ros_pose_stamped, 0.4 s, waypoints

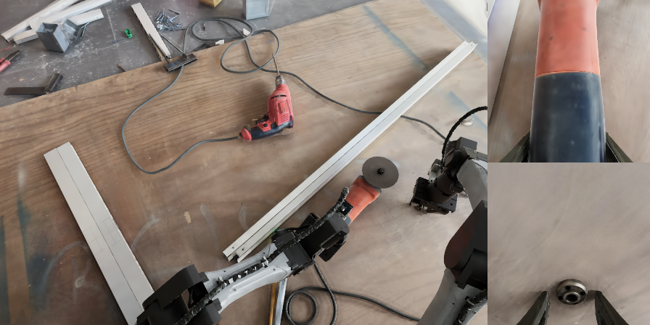R 396 -509 14, 0 0 -100, -45 -89 0, 44. L 330 -230 43, 46 -51 -73, -74 -67 0, 62. Camera 78 -15 865, 49 0 -87, -3 -100 -2
right_pose: {position: {x: 0.3961, y: -0.5089, z: 0.0137}, orientation: {x: -0.973, y: 0.230, z: 0.002, w: 0.001}}
right_gripper: {position: 0.0439}
left_pose: {position: {x: 0.3300, y: -0.2299, z: 0.0427}, orientation: {x: 0.850, y: -0.376, z: 0.337, w: 0.150}}
left_gripper: {position: 0.0618}

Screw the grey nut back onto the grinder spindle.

right_pose: {position: {x: 0.3986, y: -0.5107, z: 0.0384}, orientation: {x: -0.973, y: 0.231, z: -0.001, w: -0.005}}
right_gripper: {position: 0.0436}
left_pose: {position: {x: 0.3301, y: -0.2299, z: 0.0427}, orientation: {x: 0.850, y: -0.377, z: 0.337, w: 0.150}}
left_gripper: {position: 0.0554}
